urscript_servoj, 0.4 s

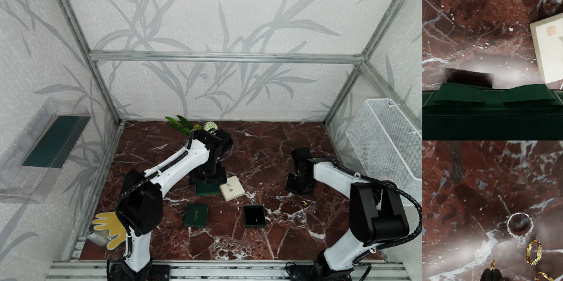R joints 6 96 57 -43 5 29, 306 -285 38, 12 -7 -99, -38 -92 1, 2. L joints -38 110 99 -80 -1 -43, 280 82 149, 0 1 -100, 8 -100 -1, 84. Camera -114 75 885, 63 -1 -77, 0 -100 1
servoj([0.1093, 1.6839, 0.9876, -0.7426, 0.0878, 0.4980]) # right
rq_move(249) # right
servoj([-0.6676, 1.9119, 1.7362, -1.4000, -0.0103, -0.7543]) # left
rq_move(30) # left

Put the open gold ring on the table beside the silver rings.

servoj([0.1086, 1.7086, 0.9709, -0.7171, 0.0741, 0.4900]) # right
rq_move(255) # right
rq_move(35) # left
